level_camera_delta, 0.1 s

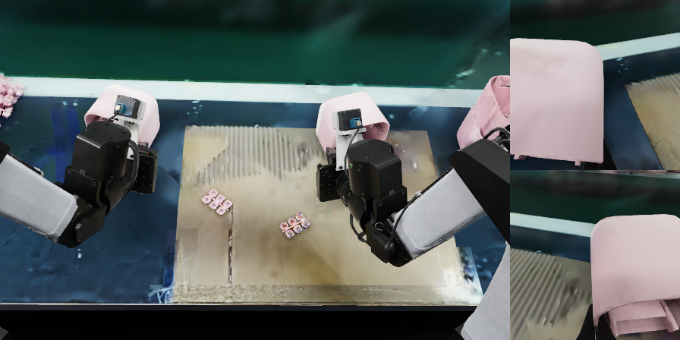R 165 692 476, -20 46 87, 97 0 22, 3. L -155 696 477, 19 53 83, 97 1 -23, 3. Camera 733, 4 84 53, 100 -5 0

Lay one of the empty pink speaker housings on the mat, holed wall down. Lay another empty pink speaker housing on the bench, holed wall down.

R496487503509497502497 L500485507507500497497
